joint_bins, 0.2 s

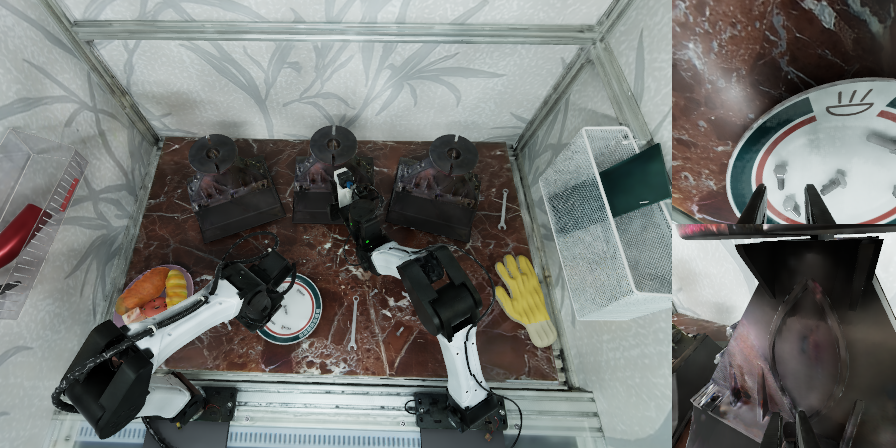R joints 30 130 71 51 5 2, 530 -8 116, 89 43 -15, 43 -90 -2, 10. L joints -37 91 53 -51 -1 -90, 200 152 43, 0 1 -100, 80 -60 -1, 24. Camera 28 -32 927, 43 2 -90, 3 -100 -1

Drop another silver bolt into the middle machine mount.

128 131 128 131 127 128 0 128 130 125 134 128 128 64
